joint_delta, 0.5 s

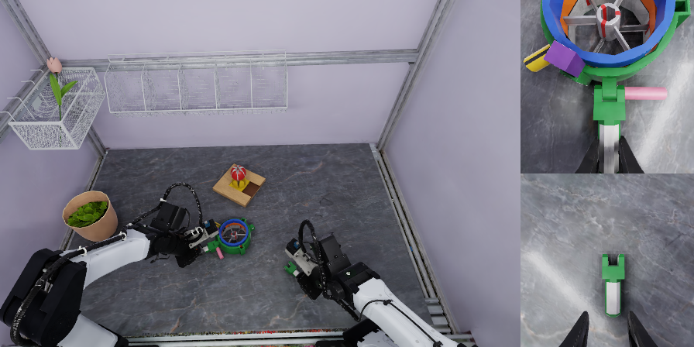R joints 26 54 27 -35 -9 -16, 191 -184 54, 35 34 -87, 68 -73 -2, 36. L joints -24 91 46 -22 16 36, 284 120 32, 23 -42 -88, -89 -45 -2, 18. Camera -106 -60 888, 63 -1 -78, -2 -100 -1

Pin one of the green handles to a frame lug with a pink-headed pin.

R503497498510513501501 L588670711328615833482
